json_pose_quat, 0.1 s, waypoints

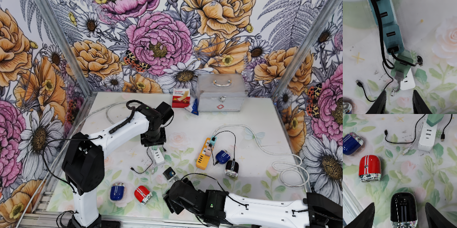R 139 11 96, 43 52 -74, 71 -70 -8, 70. L 335 101 109, 14 5 -99, 19 -98 -3, 35. Camera -72 -7 836, 62 4 -78, 6 -100 -1
{"right": {"position": [0.139, 0.011, 0.096], "rotation": [0.173, -0.866, -0.344, -0.318], "gripper": 0.070}, "left": {"position": [0.335, 0.101, 0.109], "rotation": [0.020, -0.992, -0.096, -0.073], "gripper": 0.035}}

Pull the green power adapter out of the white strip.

{"right": {"position": [0.167, 0.000, 0.094], "rotation": [0.215, -0.906, -0.206, -0.303], "gripper": 0.053}, "left": {"position": [0.342, 0.101, 0.093], "rotation": [0.005, -0.996, -0.034, -0.086], "gripper": 0.037}}
